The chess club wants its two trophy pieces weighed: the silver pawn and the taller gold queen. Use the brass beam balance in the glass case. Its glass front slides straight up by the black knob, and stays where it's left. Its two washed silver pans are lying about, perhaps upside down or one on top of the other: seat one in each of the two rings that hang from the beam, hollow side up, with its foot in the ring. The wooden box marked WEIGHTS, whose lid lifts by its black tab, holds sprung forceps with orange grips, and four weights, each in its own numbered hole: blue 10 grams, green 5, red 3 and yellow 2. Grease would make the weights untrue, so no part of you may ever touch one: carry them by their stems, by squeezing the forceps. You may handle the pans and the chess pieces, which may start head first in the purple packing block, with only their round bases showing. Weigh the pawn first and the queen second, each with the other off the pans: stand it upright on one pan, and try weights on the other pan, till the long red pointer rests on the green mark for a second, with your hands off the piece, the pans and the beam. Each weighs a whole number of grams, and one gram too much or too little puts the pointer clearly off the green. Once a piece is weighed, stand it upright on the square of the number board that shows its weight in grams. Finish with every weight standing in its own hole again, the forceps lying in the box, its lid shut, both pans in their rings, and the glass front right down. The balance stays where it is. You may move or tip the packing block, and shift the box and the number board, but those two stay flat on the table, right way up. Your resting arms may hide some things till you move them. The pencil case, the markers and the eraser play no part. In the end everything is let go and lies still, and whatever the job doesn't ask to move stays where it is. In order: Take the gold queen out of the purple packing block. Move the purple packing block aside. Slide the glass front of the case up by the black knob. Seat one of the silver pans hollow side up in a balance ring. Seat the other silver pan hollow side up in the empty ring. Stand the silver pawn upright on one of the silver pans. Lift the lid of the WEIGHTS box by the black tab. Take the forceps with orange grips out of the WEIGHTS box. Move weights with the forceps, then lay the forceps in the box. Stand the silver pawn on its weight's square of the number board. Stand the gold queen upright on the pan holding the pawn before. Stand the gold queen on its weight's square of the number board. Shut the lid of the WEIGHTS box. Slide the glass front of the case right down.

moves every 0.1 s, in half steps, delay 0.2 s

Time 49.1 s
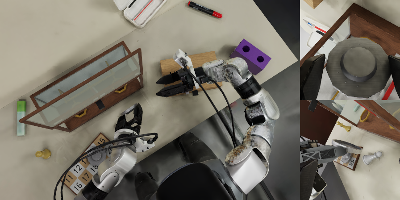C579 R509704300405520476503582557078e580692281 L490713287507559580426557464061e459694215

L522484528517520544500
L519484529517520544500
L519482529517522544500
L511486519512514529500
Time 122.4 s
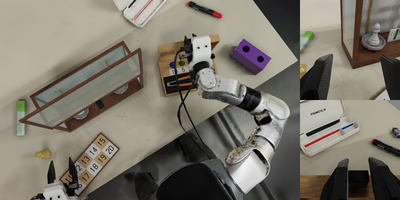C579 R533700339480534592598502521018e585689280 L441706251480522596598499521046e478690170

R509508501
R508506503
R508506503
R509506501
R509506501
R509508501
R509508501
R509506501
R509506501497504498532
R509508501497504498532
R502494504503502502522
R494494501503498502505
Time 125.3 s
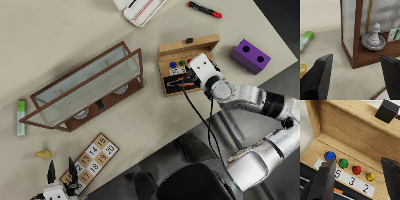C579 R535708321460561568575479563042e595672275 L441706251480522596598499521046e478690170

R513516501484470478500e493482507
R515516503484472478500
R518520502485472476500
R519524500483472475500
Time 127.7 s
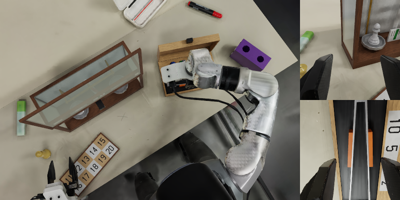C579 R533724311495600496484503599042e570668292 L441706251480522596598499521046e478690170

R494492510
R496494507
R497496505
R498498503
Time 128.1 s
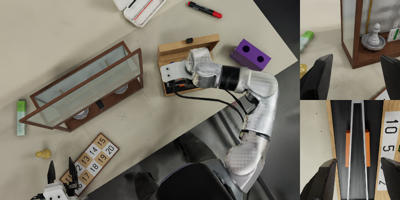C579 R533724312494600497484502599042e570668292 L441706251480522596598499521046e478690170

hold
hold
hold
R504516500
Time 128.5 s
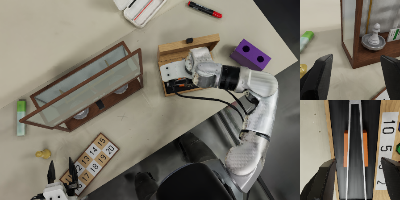C579 R533723313494600498484502599042e570668292 L441706251480522596598499521046e478690170

R509530501500498500500
R511532502
R508526503
R505524503
R504522500
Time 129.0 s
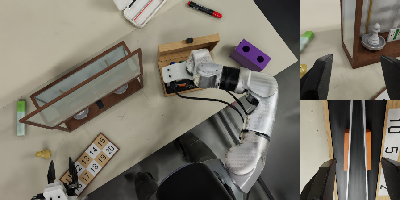C579 R534728313494600497483502599042e571670292 L441706251480522596598499521046e478690170

R503518502
R503518499
R503518499
R501518498
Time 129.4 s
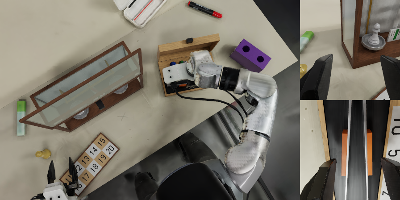C579 R535731313494600497483502599042e571671292 L441706251480522596598499521046e478690170

R500512500
R500508500
R503504499
R503504499
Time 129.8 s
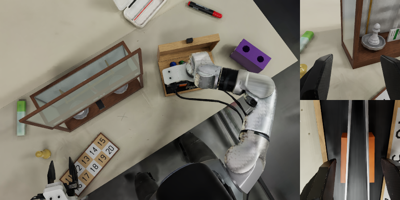C579 R535733313494600497483501599042e571673292 L441706251480522596598499521046e478690170

R502504497
R502502497500500500481
R501502498500498500481
R501500498500500500489
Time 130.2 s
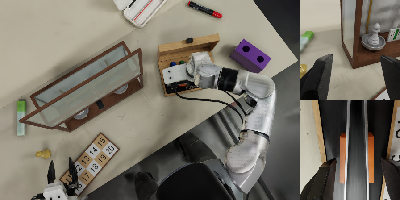C579 R535734313494600498483501599034e571673292 L441706251480522596598499521046e478690170

hold
hold
hold
hold
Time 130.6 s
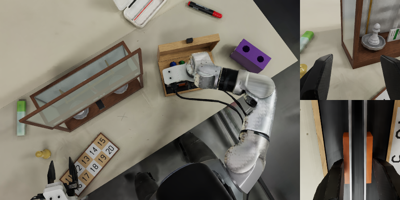C579 R535734313494600498483501599025e571673292 L441706251480522596598499521046e478690170

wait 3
R500478500
R500454500
R489448488499492502500
R480456475499482502500
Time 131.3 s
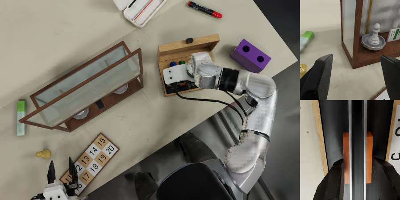C579 R535732313494600498484501599025e571672292 L441706251480522596598499521046e478690170

R468478453497470501500
R460490444497460501500
R456500436496454502500
R454500439498452503500
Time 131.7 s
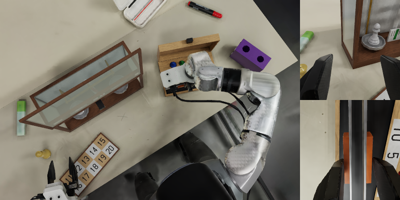C579 R531725307493600496470502595025e571668292 L441706251480522596598499521046e478690170

R458498447499452502500
R460498451501452503500
R465498454502450501500
R467498455501450503500
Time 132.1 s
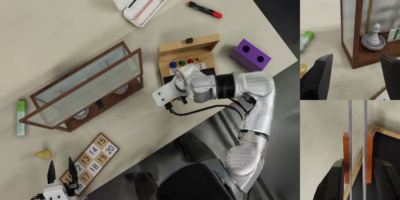C579 R524725298493599493446502584025e568668293 L441706251480522596598499521046e478690170

R469496459502450501500
R474496462500452500500
R477496466502450501500
R481498471502450501500
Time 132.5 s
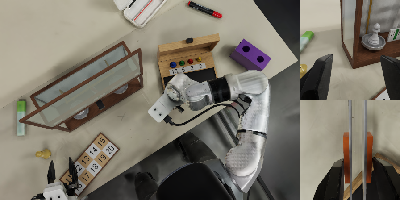C579 R519724291494599491425502566025e564668294 L441706251480522596598499521046e478690170

R482498472502450501500
R483496475502450501500
R485496476502450501500
R487496480502450501500
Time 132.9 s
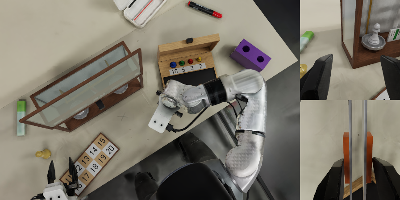C579 R517724286496599490410501543025e562667294 L441706251480522596598499521046e478690170

R485498483503450499500
R485500486503450499500
R484502487503450499500
R486502489502450501500
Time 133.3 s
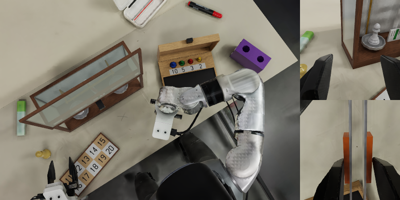C579 R514723282498599489401500515025e560667294 L441706251480522596598499521046e478690170

R485502490502450501500
R485502490502450501500
R484502492503450499500
R484504492503452499500
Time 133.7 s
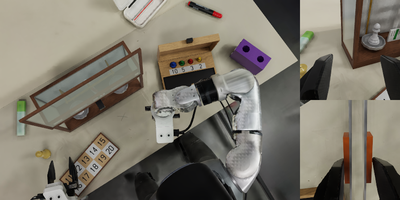C579 R513723281500599489400499491025e557667294 L441706251480522596598499521046e478690170

R484504495503452499500e468488498
R484506495503450499500e466486497
R485508493503450499500
R487510491501452498500
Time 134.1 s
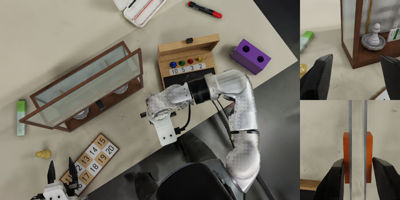C579 R510724280503600492408499460025e552667294 L441706251480522596598499521046e478690170

R484508495501452498500
R483506496503452499500
R482508498503452499500
R484508499502452501500
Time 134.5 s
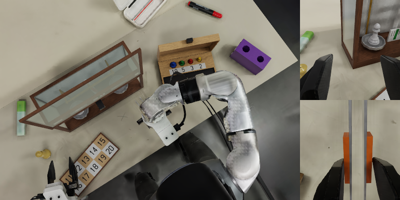C579 R507726279505600493423500437025e546667293 L441706251480522596598499521046e478690170

R484508499501452498500
R484508499503452499500
R482508498503452499500
R484508502503452499500
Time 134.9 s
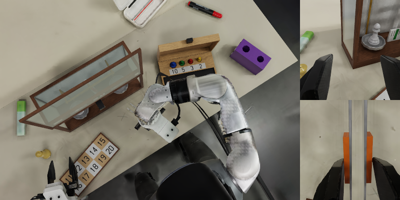C579 R504728278506600495443499418025e540668291 L441706251480522596598499521046e478690170

R482506503503454499500
R482506503503456499500
R486512503503466499500
R491516503503476499500
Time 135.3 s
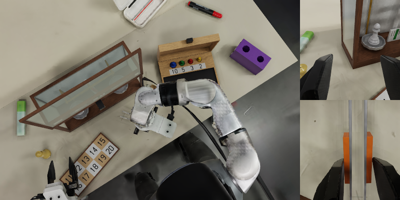C579 R501730277507600497467500406025e535670289 L441706251480522596598499521046e478690170

R495520504503484499500
R497514501501490498500
R497512501501494498500
R498514499
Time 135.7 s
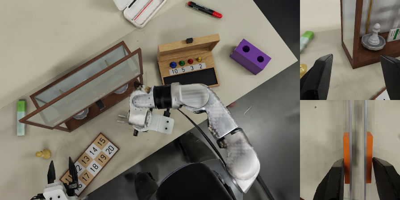C579 R500733278507600499478501403025e532672287 L441706251480522596598499521046e478690170

R499516497
R498516499
R498510499
R499506497
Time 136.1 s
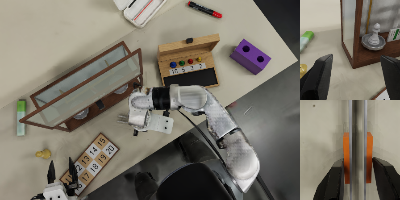C579 R500735278508600499478501402025e531674286 L441706251480522596598499521046e478690170

hold
R500500496500498500517e497490501
R499500497500498500517e497490501
R501500498501498498510
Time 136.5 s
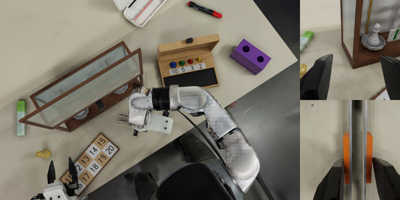C579 R500736278507600499478500403032e531675286 L441706251480522596598499521046e478690170

hold
hold
hold
hold
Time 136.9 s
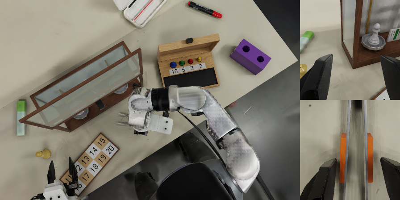C579 R500736278508600499479501402041e531674286 L441706251480522596598499521046e478690170

hold
hold
hold
hold
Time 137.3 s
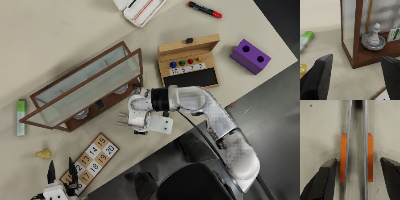C579 R500736278508600499479501402041e531673286 L441706251480522596598499521046e478690170

R499474502498506503500
R499448502496512507500
R498452499492520512500
R500472493490522512500
R495486492487528516500
R493488493485532519500
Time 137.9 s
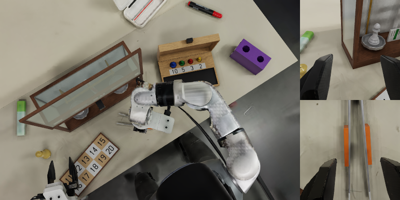C579 R500729279503600496470497405041e535669289 L441706251480522596598499521046e478690170

R492490495484538521500
R491488496485538524500
R489488495485540524500
R488486497485540526500
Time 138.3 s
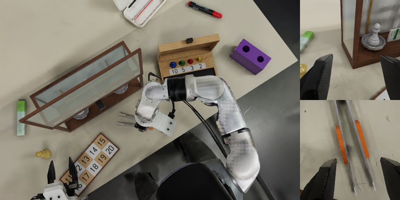C579 R499728278492599489454487412041e542670292 L441706251480522596598499521046e478690170

R487486494484540525500
R486484496485540526500
R486484496485540526500
R485482497485540526500
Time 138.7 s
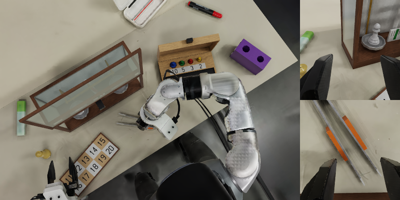C579 R499727278477596485436474427041e551672294 L441706251480522596598499521046e478690170

R486482500484540525500
R486482500485540524500
R490484501483540522500
R490484501483540522500
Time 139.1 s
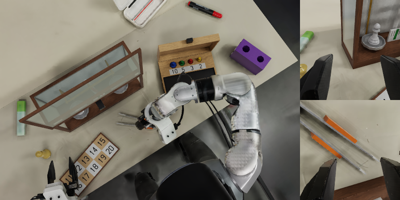C579 R497725278460590485424458450041e560675294 L441706251480522596598499521046e478690170

R492486502480540523500
R490486501480538523500
R492486502480538523500
R493486503480538520500e532530483
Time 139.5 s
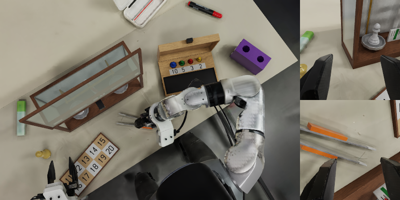C579 R497724278446583486421445474041e566679292 L441706251480522596598499521046e478690170

R495488504478540519500e532530483
R495486504477538521500
R494486501478536519500
R498490503476534518500
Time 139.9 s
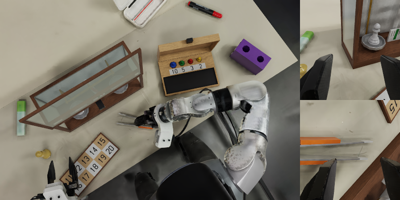C579 R496724277435575488424435501041e571683289 L441706251480522596598499521046e478690170

R500492504478534516500
R499492502475534517500
R502494501475532517500
R500494500473532516500
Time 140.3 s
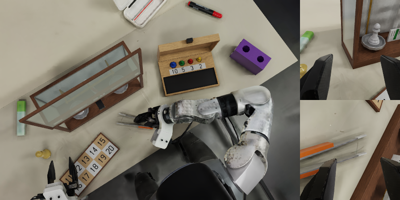C579 R496724278427568493432431526041e575687287 L441706251480522596598499521046e478690170

R501494498473530516500
R501494498470532517500
R503496499470530517500
R503496499470530517500
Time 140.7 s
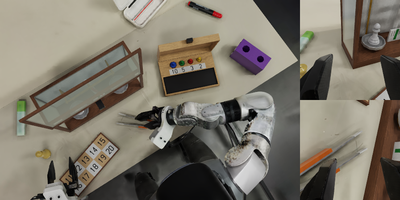C579 R496724278421561496445433550041e578691283 L441706251480522596598499521046e478690170

R503496499469528515500
R504496498468528517500
R506498499466528516500
R507500500466528516500
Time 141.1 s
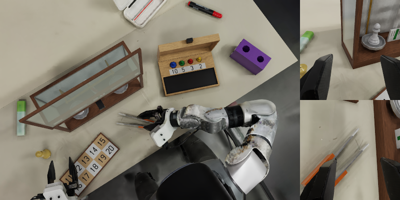C579 R497725278416554500462441571041e581695278 L441706251480522596598499521046e478690170

R506500499466528516500
R506498499466528516500
R507500497466528516500
R507500497466528516500
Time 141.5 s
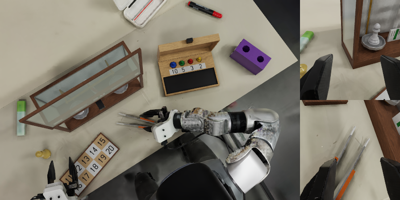C579 R498726278413549503478454586041e583698273 L441706251480522596598499521046e478690170

R507500497466528516500
R507500497466528516500
R508502498466528516500
R509500497466528516500
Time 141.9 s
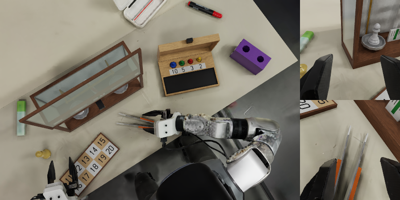C579 R499727278410542511499474597041e585702266 L441706251480522596598499521046e478690170

R509500497464528515500
R508500495464528515500e503520447
R505500496476518511500e502514461
R505498496490508505500
